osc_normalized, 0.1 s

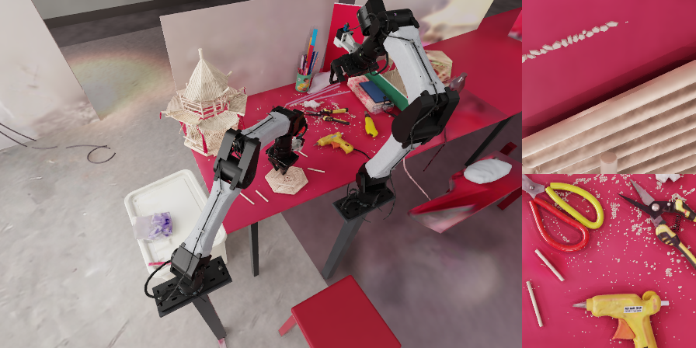R 281 -354 317, 50 1 -87, 1 -100 -1, 95. L 239 -112 25, 0 1 -100, -94 -35 -1, 29. Camera -323 254 836, 56 -28 -78, -46 -89 0

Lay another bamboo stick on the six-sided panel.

[0.000, 0.000, 0.000, 0.000, 0.000, 0.000, -1.00, 0.001, -0.001, 0.039, 0.000, 0.000, 0.000, 0.36]
